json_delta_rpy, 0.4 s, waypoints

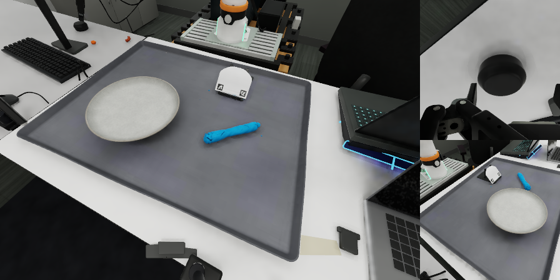R 273 -730 40, 36 -27 -89, 63 77 2, 88. Camera 900 302 416, -51 -23 -83, -43 90 2

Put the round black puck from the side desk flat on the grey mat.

{"arm": {"position": {"x": 1.0, "y": -19.4, "z": -4.9}, "rotation": {"roll": -1.4, "pitch": 0.3, "yaw": -1.3}}}
